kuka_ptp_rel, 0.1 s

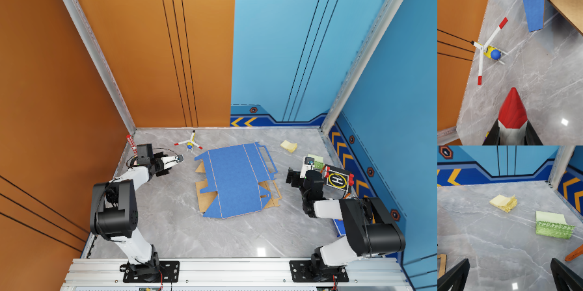R joints 3 87 22 43 11 4, 387 -320 84, 91 -15 -38, -16 -99 2, 93. L joints 6 98 55 -3 23 78, 445 292 89, 69 -31 -65, -72 -27 -64, 24. Camera -135 49 875, 65 1 -76, 0 -100 -1

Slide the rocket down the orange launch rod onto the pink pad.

L: PTP_REL {A1 0.21, A2 -0.29, A3 -0.23, A4 -0.55, A5 0.28, A6 0.89}
L: GRIP(19.0)
